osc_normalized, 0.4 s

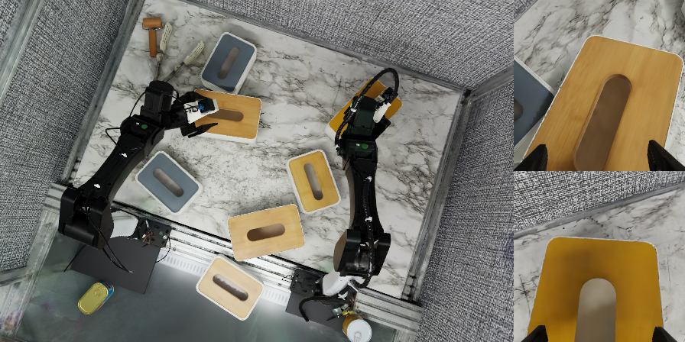R 545 -257 150, 70 -28 -66, -38 -93 -1, 69. L 391 185 153, 51 -60 -62, -82 -55 -14, 69. Camera 167 -29 1199, 10 3 -99, 31 -95 0

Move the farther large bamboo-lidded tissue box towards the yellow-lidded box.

[0.116, 0.123, -0.046, 0.031, 0.062, -0.025, -0.45, -0.030, -0.114, -0.052, 0.046, 0.124, -0.282, -0.45]
